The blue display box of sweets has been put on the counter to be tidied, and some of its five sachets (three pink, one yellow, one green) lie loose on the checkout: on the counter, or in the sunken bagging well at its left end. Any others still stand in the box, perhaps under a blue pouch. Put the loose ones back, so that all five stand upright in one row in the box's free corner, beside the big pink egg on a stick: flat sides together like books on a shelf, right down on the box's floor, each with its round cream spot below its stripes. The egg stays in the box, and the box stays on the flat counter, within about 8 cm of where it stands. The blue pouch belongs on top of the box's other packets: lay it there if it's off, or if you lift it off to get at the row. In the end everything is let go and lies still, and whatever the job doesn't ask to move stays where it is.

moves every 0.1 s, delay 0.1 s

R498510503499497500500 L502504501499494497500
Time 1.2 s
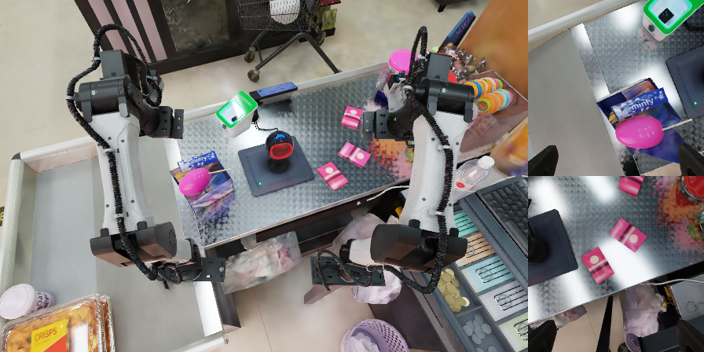C561 R574639360501590544600499498094 L436636362500588548600501498094

R495521505497494500500 L503508501497488495500
R491541511495488499494 L507517503495476490492
R487552517496483498494 L509522504493466487492
R483562522496478498500 L508526506492458484490
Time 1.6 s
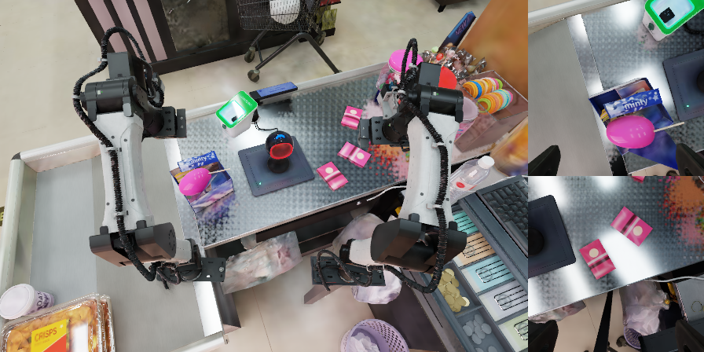C561 R572655361498594534600500508089 L440642362501591542598490518085

R482564526497476498500 L506526508492453483494
R481566530498474499500 L505527509492451483492
R480568532498474500500 L507528509491450483494
R480565531499474500500 L507528508491449484491
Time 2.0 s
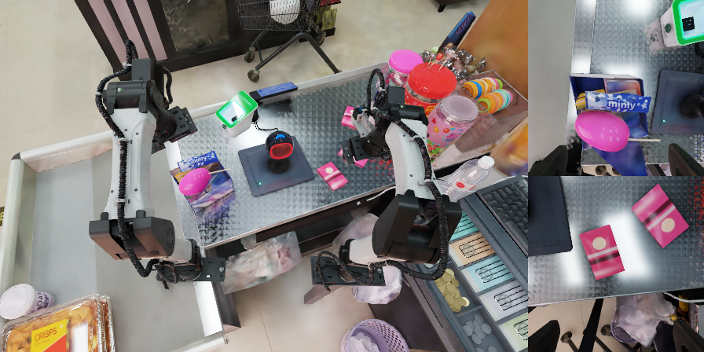C561 R567676365493597524596500528089 L443649364502594534582479554076

R480561530500475501500 L508528508491449484494
R483545525502480501500 L508528507491449484492
R486532520503484502500 L509528506491449484494
R489514515504489502500 L510528506491450484491
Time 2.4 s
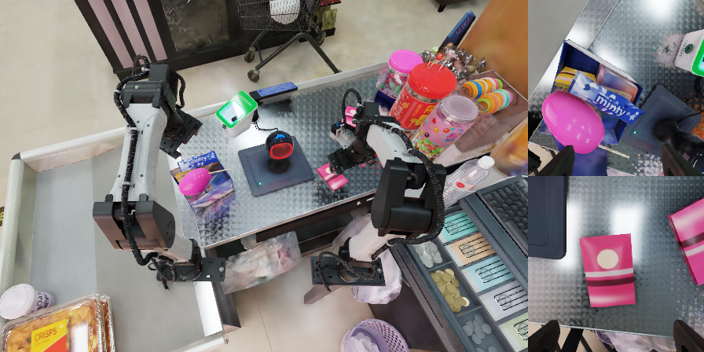C561 R564695370490598518589501546089 L446658366503597525543476587065

R491505510503493502500 L513529506490450483494
R491501505502495503500 L515528506490452482492
R492502502500496503500 L516528505490453481494
R492502500500497503500 L514522504492462484495
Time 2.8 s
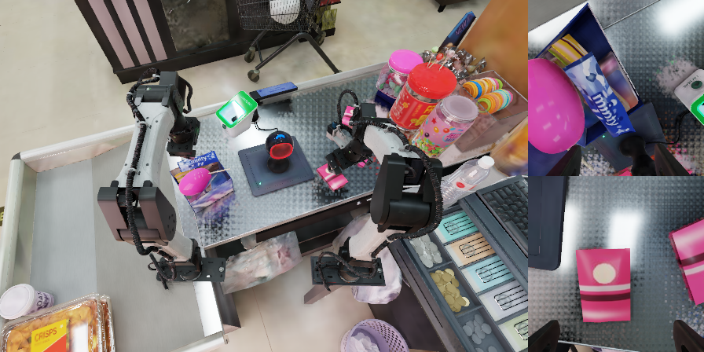C561 R563695373490597521587498549089 L448667367507598519496481598054

R492502500499497503500 L512517502493470487500
R493502499499498503500 L509510501496481491500
R495501499 L507506499497488494500
R497500499 L505504498497494496500
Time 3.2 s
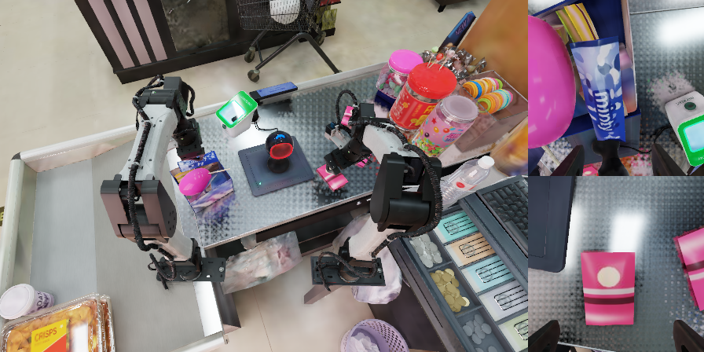C561 R561696373487597520586501551089 L450671369512597519471485595053

L504503497497497497500
L503503496497498498500
L503503496497499498500
L502503496497500499500
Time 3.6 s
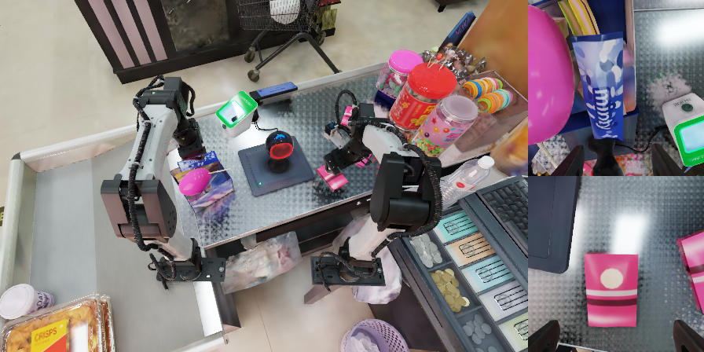C561 R561696373487597520586501551089 L451671369513597520468485594053

L502503496
L501502497
L501502497
L501501497
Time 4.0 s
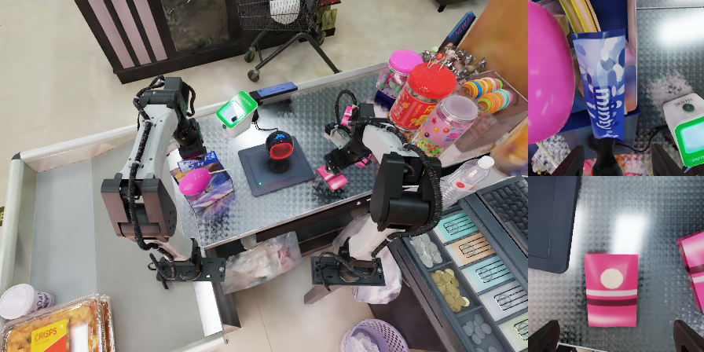C561 R561696373487597520586501551089 L451671369513597519468487594053

L500501497
L500501497
L500501497
L500501497
L500500497
L499500498
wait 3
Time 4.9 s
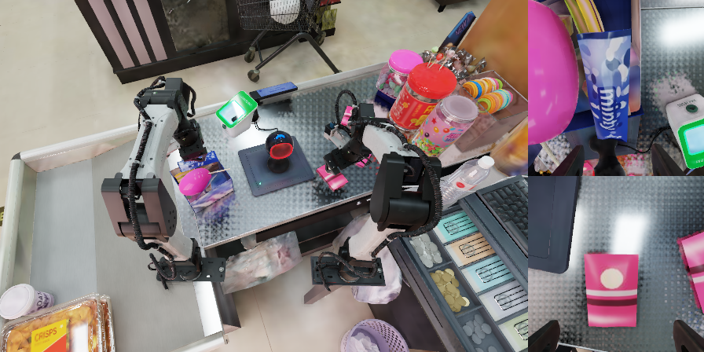C561 R561696373487597520586501551089 L451671368514598518468487594053

hold
R499508501 L502505502494499501500
R498516502 L504510504488499501500
R495529503 L505513505486499501500
R494540503501500500500 L504510505489499501500
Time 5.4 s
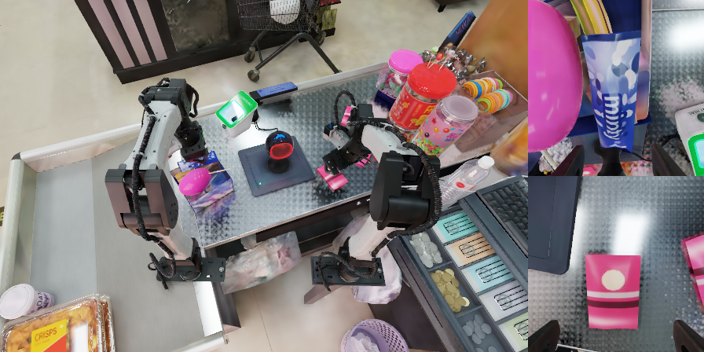C561 R560699373486597519585502552089 L452676369514599506469499595053

R495540503501500500493 L502507500492499501494
R498533505503501499493 L501506499494499501494
R501522508505502499494 L501507500495499501500
R501516508505502499500 L501507501496499501500
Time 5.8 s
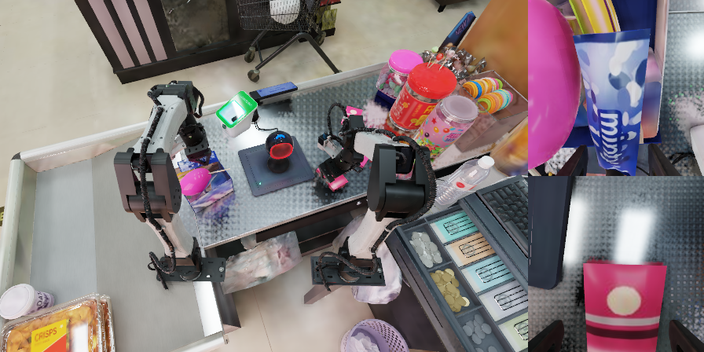C561 R558710372486598516584503554081 L453681369513599497469507595047

R502511506504502499500 L500503501497499501500
R502508503503502499500
R502506501 L500497501
R502506499 L500496501
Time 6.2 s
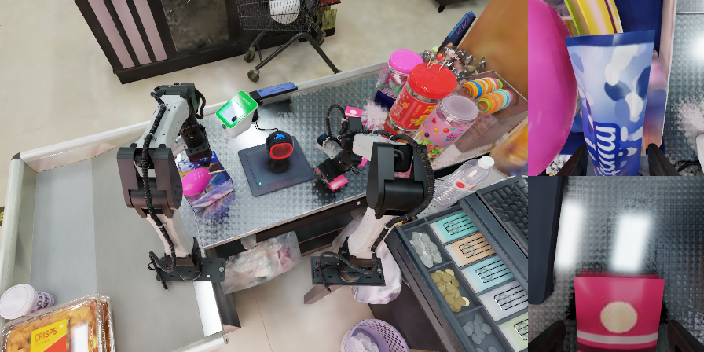C561 R558711374486597519584502554080 L453683369513599494469510594047

R502506499 L500496501
R502506498 L500496501
R502504499 L500497501
R502502500
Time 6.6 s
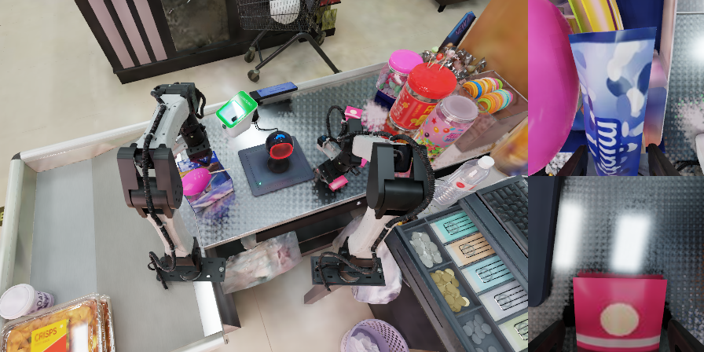C561 R558712374486597520585501553080 L453682369513599494468510594047

R502502499
R502502498
R501502498
R501502497
